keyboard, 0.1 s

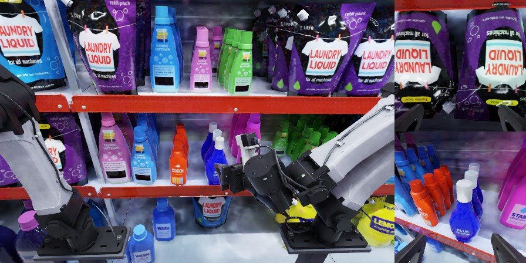R 100 367 464, -41 20 89, 91 4 41, 84. L -562 294 418, -1 56 83, -100 0 -1, 92. Camera 519, 1 49 87, 100 -1 0

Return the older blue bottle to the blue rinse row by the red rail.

-
